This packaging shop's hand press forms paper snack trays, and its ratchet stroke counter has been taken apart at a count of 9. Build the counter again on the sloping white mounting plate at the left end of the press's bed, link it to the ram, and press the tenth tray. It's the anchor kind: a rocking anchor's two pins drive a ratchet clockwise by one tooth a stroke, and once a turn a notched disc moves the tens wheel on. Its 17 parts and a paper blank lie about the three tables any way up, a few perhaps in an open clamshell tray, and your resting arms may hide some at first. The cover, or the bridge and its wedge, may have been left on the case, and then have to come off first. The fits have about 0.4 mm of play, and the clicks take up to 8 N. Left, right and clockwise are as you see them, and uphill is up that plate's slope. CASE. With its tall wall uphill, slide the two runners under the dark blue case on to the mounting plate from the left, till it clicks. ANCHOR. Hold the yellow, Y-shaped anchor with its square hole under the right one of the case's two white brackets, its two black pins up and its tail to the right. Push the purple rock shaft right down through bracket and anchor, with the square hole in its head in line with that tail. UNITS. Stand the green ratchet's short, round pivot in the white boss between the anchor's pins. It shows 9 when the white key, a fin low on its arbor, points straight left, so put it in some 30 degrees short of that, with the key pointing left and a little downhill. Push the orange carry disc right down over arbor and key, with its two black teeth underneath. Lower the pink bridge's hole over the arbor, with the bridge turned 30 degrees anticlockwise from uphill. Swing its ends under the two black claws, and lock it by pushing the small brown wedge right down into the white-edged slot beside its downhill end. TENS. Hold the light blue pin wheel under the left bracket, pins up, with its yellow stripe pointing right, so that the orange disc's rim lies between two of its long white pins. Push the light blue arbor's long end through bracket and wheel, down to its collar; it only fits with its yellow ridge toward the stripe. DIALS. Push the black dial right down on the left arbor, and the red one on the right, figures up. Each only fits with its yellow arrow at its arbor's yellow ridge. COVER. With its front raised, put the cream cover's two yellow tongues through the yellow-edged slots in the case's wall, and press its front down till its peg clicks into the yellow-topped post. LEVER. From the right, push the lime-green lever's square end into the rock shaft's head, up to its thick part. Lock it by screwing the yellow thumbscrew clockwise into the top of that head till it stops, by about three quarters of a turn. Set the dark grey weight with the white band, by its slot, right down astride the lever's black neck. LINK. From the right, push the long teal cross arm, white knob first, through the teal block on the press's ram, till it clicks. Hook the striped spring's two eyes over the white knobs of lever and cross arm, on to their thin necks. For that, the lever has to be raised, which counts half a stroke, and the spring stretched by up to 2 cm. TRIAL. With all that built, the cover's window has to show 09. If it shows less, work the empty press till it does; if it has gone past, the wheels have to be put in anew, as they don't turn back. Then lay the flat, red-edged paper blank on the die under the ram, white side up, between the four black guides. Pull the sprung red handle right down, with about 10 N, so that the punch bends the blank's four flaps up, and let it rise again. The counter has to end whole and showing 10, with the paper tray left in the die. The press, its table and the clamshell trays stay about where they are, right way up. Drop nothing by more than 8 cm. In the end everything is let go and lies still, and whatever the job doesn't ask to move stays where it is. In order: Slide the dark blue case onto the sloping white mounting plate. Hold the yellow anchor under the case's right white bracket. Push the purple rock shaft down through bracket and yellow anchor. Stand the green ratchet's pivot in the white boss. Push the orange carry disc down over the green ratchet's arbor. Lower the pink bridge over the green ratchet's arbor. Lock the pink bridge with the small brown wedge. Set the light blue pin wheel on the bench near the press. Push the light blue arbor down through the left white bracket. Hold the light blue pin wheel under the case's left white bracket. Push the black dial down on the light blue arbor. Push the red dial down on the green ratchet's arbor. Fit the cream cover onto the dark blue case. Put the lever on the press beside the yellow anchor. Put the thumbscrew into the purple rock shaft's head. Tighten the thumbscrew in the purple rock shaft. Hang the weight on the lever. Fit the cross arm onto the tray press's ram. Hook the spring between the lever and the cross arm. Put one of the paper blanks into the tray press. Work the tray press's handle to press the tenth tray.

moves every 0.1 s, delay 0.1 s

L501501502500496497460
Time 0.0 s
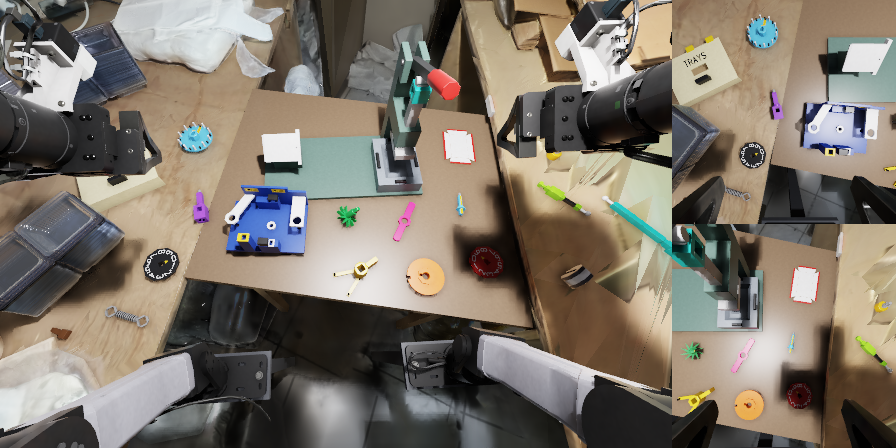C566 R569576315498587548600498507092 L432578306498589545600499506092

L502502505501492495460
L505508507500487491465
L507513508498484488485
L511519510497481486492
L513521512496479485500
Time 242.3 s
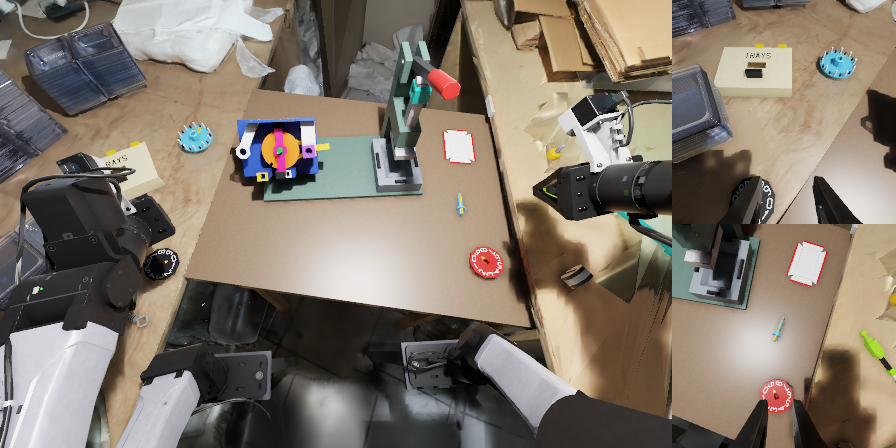C566 R583596307488586550597499524019 L418611302458563566584500554038

L477514481501492501500
L470516479501490501500
L467514482502489502500
L468513485503490502500
L468513487504491503500
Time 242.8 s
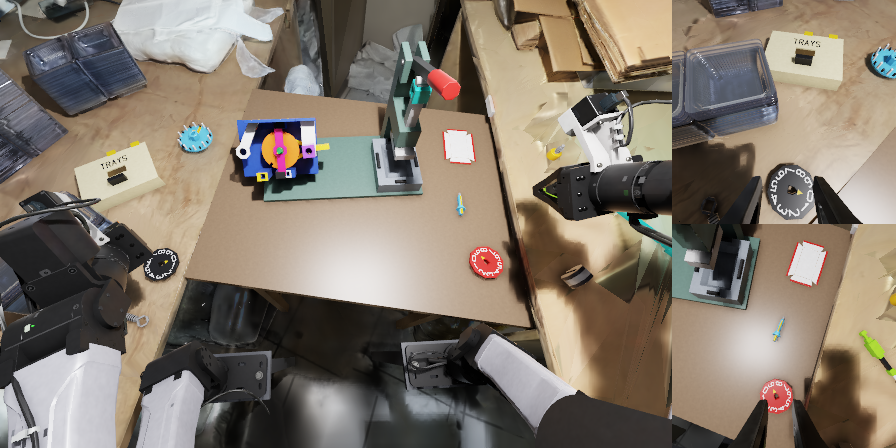C566 R583596307488586550597499524019 L407616290448563557574500568038

L470512486504491503500
L471511486504492504500
L474510486504493504500
L475509485504493504500
L477508484503493504500
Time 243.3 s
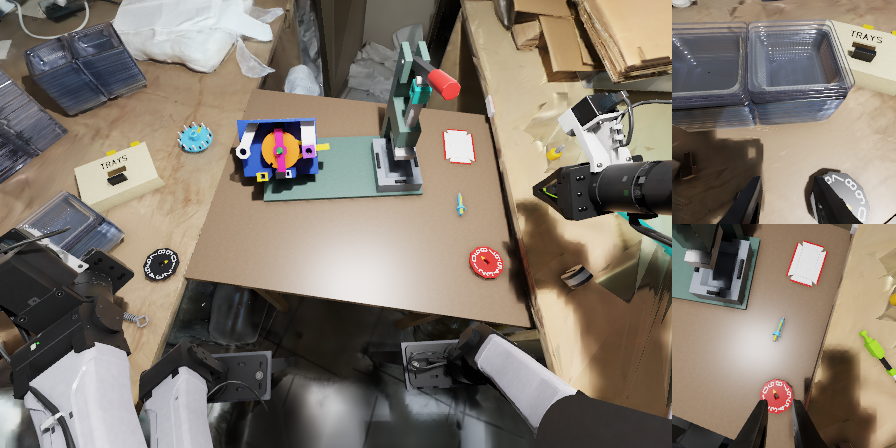C566 R583596307488586550597499524019 L396623280439564547561500579038

L478508484503493505500
L480508484503494505500
L482508484503494504500
L484506484502494504500
L485506485502495505500
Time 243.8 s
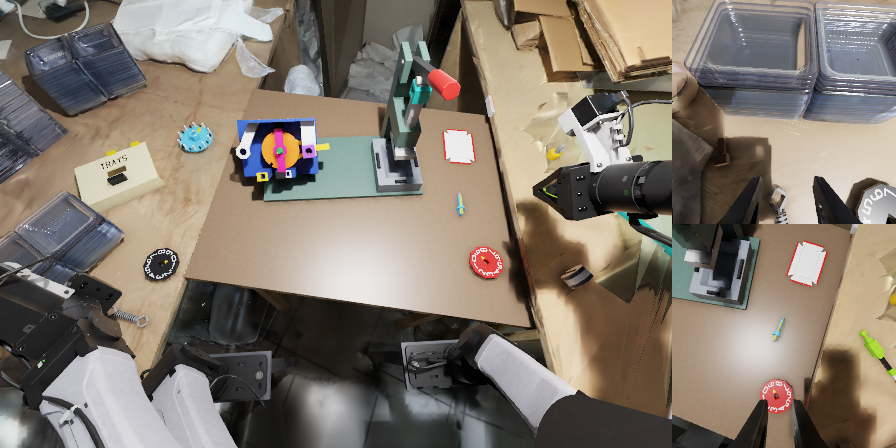C566 R583596307488586550597499524019 L389628270432563538549500587038

L487507485502495505500
L488507485502495504500
L489505487502496504500
L489503488502497505500
L491504489501497504500
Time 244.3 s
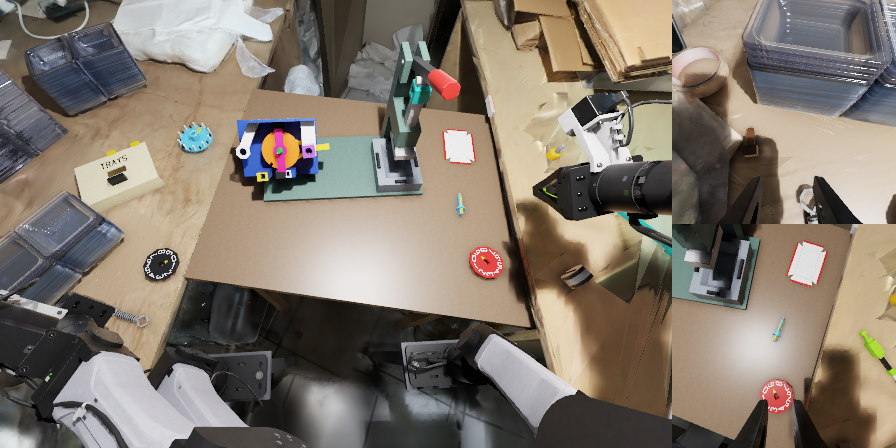C566 R583596307488586550597499524019 L385632262428562531539500592038

L492504489501497504500
L493503491501498504500
L493504491501498504500
L494502496501500504500
L495501497501500504500
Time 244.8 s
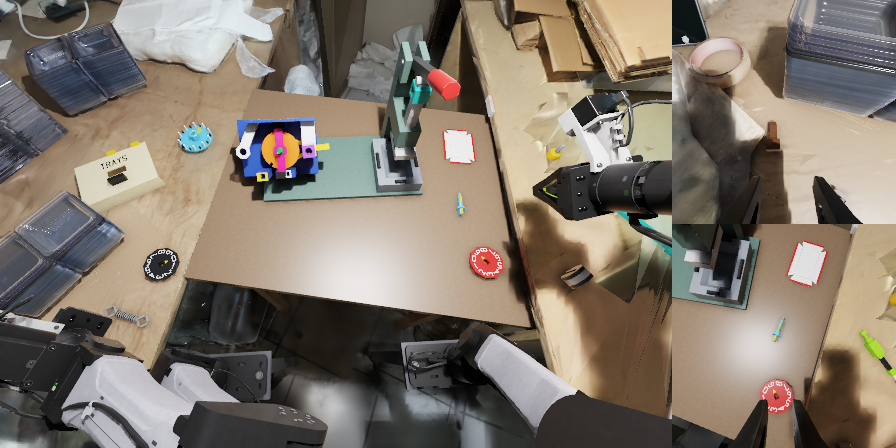C566 R583596307488586550597499524019 L384635256426562526532500595038

L495501498501500503500
L496501498501500503500
L496501498
L496502497501500503500
L497503497500499502500
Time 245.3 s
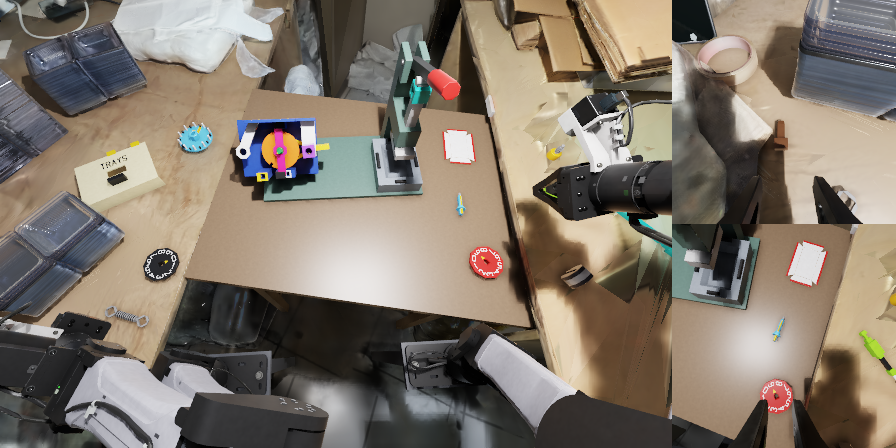C566 R583596307488586550597499524019 L383635254425561524530500595038

L498504498500499501500
L498503499
L498503499
L498502499
L498503499
L498502499
L497502500
L497500500
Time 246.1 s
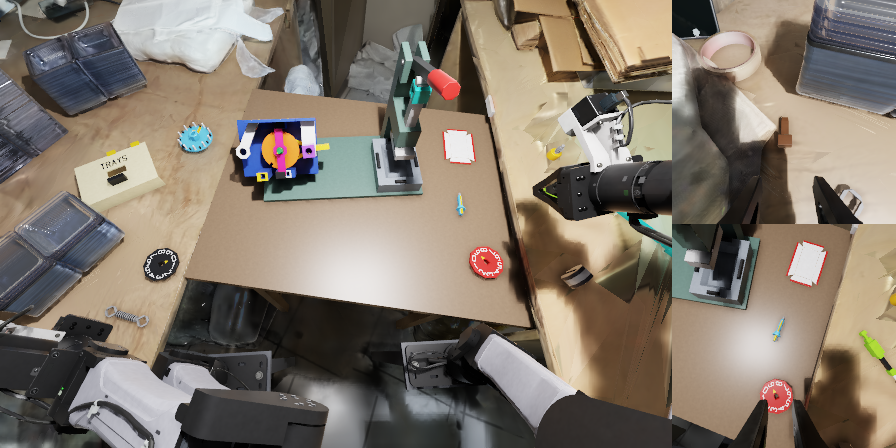C566 R583596307488586550597499524019 L383636253425561523529500596038

L497499500
hold
hold
hold
hold
